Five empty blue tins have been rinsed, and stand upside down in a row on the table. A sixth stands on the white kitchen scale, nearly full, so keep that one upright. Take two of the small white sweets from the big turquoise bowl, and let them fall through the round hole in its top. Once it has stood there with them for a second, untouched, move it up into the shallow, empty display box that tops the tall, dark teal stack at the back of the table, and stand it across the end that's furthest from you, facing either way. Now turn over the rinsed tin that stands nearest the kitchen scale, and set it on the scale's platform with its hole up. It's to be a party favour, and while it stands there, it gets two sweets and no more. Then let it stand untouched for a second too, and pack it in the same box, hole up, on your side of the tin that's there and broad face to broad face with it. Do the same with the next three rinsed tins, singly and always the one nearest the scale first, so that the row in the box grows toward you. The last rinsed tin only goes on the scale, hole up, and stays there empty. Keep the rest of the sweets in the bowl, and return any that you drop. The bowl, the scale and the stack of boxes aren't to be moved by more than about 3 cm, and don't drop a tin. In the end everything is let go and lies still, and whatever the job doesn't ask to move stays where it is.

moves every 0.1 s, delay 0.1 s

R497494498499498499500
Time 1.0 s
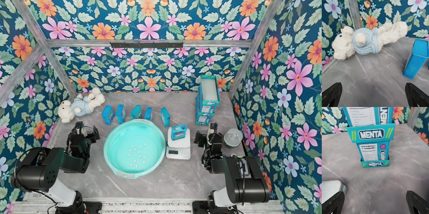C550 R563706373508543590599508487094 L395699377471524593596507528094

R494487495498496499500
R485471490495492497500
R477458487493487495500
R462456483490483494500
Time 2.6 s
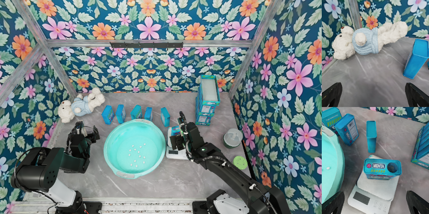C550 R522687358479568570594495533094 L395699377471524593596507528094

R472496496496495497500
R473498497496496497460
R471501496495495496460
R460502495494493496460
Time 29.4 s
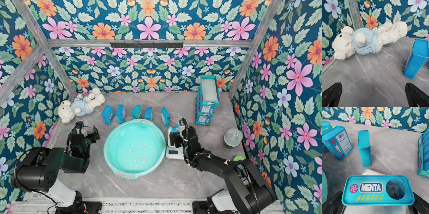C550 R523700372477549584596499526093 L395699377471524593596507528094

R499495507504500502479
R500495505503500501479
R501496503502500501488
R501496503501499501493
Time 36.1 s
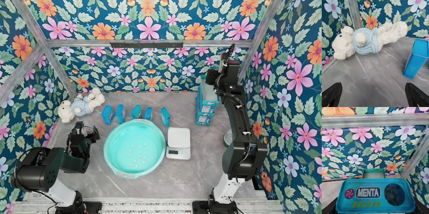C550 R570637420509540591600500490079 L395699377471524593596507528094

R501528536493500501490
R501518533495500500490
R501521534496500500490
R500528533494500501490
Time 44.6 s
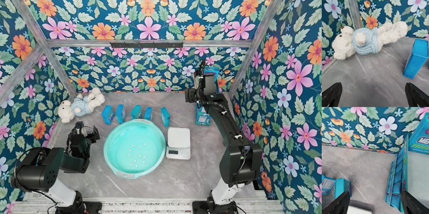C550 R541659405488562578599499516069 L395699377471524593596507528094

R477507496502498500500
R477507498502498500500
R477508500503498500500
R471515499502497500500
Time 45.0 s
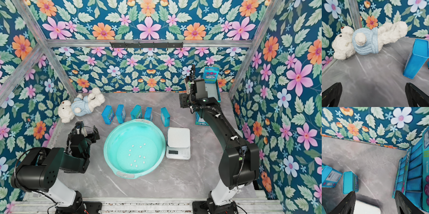C550 R532665402485565575598499521060 L395699377471524593596507528094

R476512500502497500500
R477513503502497501500
R477518506501498501500
R472528506499497500500
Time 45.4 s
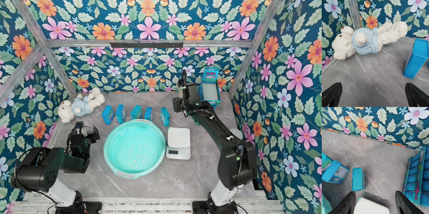C550 R523669399481566573596499527060 L395699377471524593596507528094

R476525506
R478532508499497500500
R480535510499498500500
R478537512499497500500
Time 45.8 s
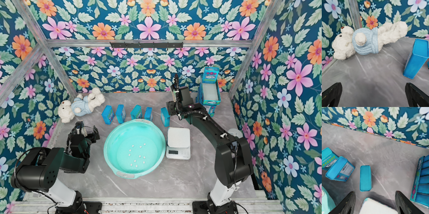C550 R516676398478568570595499531060 L395699377471524593596507528094

R480531511
R484528511500498500500
R488523511500498501500
R489523511
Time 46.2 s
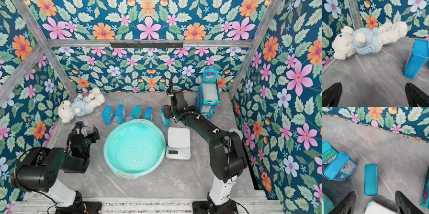C550 R511685399476570567594499534060 L395699377471524593596507528094

R489524509500498500500
R490522508
R491519508
R493517508500498501500
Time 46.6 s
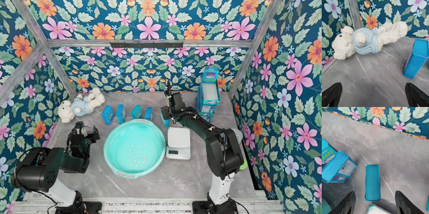C550 R509689400476571566594499535060 L395699377471524593596507528094

R494517507
R494518507
R494519506
R495518506
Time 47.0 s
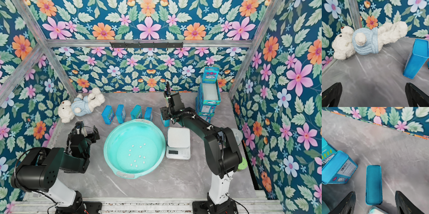C550 R508691401475571566593500536060 L395699377471524593596507528094

R495515505
R495512505
R495510505
R496510504
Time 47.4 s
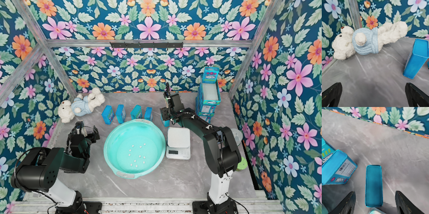C550 R508693401475571566593500536060 L395699377471524593596507528094

R496511504
R496510503
R497506502
R498502501
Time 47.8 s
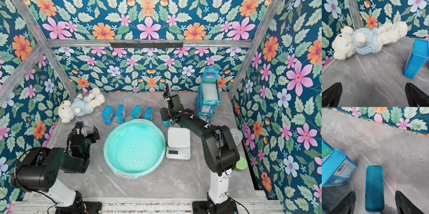C550 R507696402474571566593500536060 L395699377471524593596507528094

hold
hold
hold
hold
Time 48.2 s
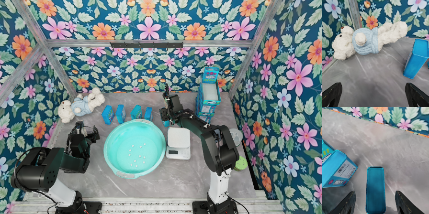C550 R507696403474570566593500537060 L395699377471524593596507528094

R501505500
R501510500
R500521501
R500530503
R499533504
R499530505
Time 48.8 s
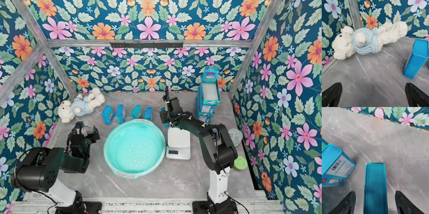C550 R507703402474571565593500537060 L395699377471524593596507528094

R498516506
R498506506503501501500
R498499505503501501465
R499499504502501500465
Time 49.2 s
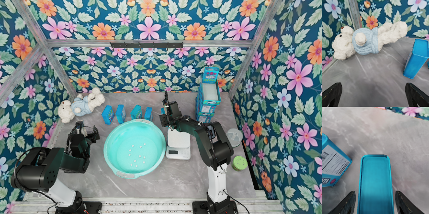C550 R507710403474572565593500537052 L395699377471524593596507528094

R500500502501501500481 L502498499499501498500
R501501502501501500492 L505495497499502496500
R501496502502501500492 L512490493497505492500
R501491503503501501492 L519486490496508487500
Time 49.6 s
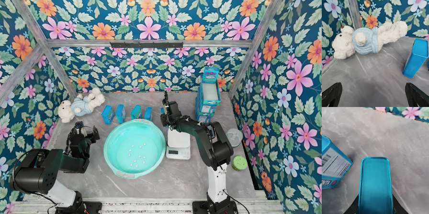C550 R506709403474571566593500537033 L395698377472525593596506527094

R501476504504501503490 L528488486493510482472
R502461506507502506490 L534494483490512479472
R502461506507502506490 L528504487489510483485
R501447505507503512490 L528507487488510483500
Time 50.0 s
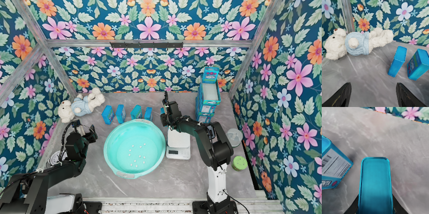C550 R506708403473570567593501537033 L402689373484528595598492519067

R500438504506504517490 L530507486487511482500
R501443504505504516490 L528502487490510484500
R504441503503506520490 L532495486491511482500
R504439501500507523490 L535495484490512480500
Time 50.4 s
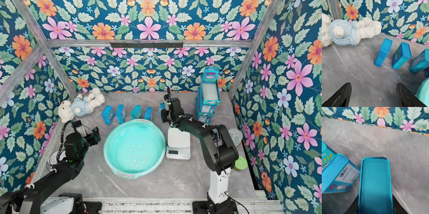C550 R505698403467564570593510535033 L409689369497537593597478511067

R503448501500505519490 L529497488492509484500
R503442497500505522490 L531495486492510482500
R502437493501506524490 L534494485491511481500
R502435484500507528490 L540489482491513477500
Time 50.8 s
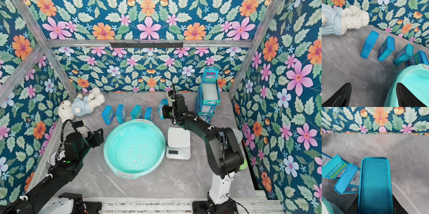C550 R505688403460559570591528529033 L417688365512542590593463504067

R503435476500507530490 L544485481491514476500
R501445467498507530490 L544486480490514475500
R499452465498507530490 L543488480490514475500
R499462476500505523490 L531490485492510481500
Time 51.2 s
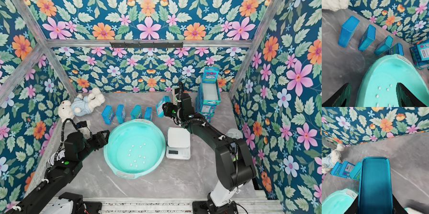C550 R505675395451550571583551522033 L429684360533544584583444496067

R498465474501505524490 L532488485493510481500
R496465469501506526490 L535485484493511480500
R496469474502504521490 L529484488495509484500
R496465472503505523490 L530482487495509482500
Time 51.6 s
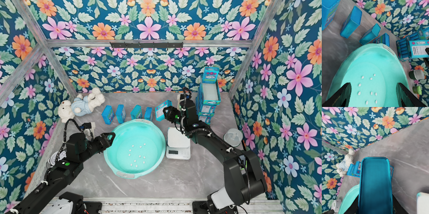C550 R505672385446544572572568513033 L438683355549543576571430494067

R497464471504506525490 L533481486495510480500
R499471475503505520490 L528482489496509484500
R499471473503506522490 L530480488497509482500
R500471472504508525490 L533480487496510480500
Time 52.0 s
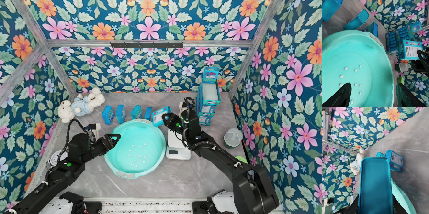C550 R503669374441535572559580509033 L447681352561539569559420494067

R501476476503507520490 L528482490497509483500
R502477474503508522490 L530485489496509482500
R503475474503510525490 L532486487495510480500
R504479478504509521490 L527489488496509484500
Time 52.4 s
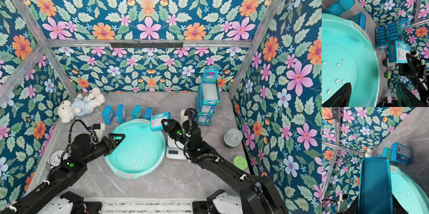C550 R502669364438526574544590505033 L455677349572531562545411493067

R504481477503509523490 L529486487496510482500
R505481477503511526490 L532483488496510480500
R506483481503509522490 L527486489497508483500
R506483482503509522490 L527485489496509483500
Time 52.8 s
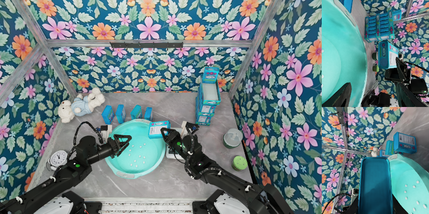C550 R500672354438518576528596500033 L465676345581523554530405495067

R507480488504510522490 L525481492497508482500
R507484485504510521490 L526483492498508483500
R507483489503508518490 L524485492498507485500
R509479496504508515490 L520484495500506487500
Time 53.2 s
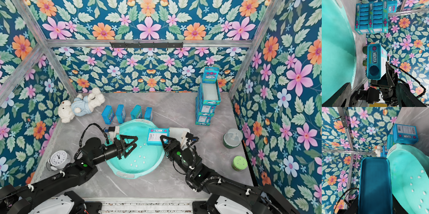C550 R500675347439511578514599497033 L473674343587514547516401499067

R509476500505508513490 L516485497500505488500
R508479500505506511490 L513486498500504490500
R507483499504505509490 L512486497501504491500
R507485500503504507490 L509486497502503493500
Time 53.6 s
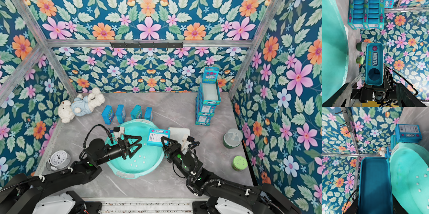C550 R500673345442506581506600498033 L477673343590508543508400501067

R505485501503504506490 L509488498502502494500
R505485502503503505490 L509489499502502495500
R505486502503503505490 L511490500501502495500
R505487502503503504490 L508490502501501496500
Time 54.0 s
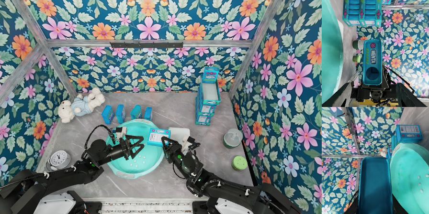C550 R501673345443504582504600497033 L480673342591505540504400502067

R505487502503503504490 L506488502502501496500
R504488501503502503490 L503487502503500496500
R503491501502501503490 L503489502503500497500
R501495501 L502490502502500498500
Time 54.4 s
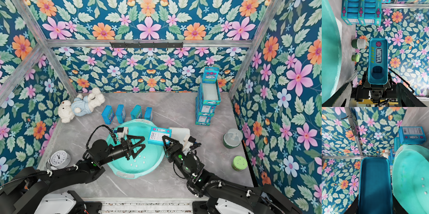C550 R502670345444501583501600499033 L481672342592503540503400502067

L502491502
L502492502
L501495501
L501498500
